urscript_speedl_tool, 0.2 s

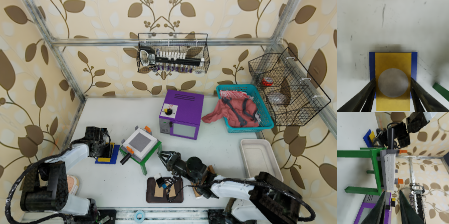R -44 729 346, -81 10 57, -8 -100 6, 25. L -349 873 433, 2 93 36, 100 -1 -5, 64. Camera 907, -1 78 63, 100 1 0

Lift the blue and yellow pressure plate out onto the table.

speedl(in_tool([0.000, -0.002, 0.001, 0.00, 0.00, 0.00]), a=5) # right
rq_move(188) # right
speedl(in_tool([-0.010, 0.000, 0.003, 0.01, -0.07, 0.00]), a=5) # left
rq_move(26) # left
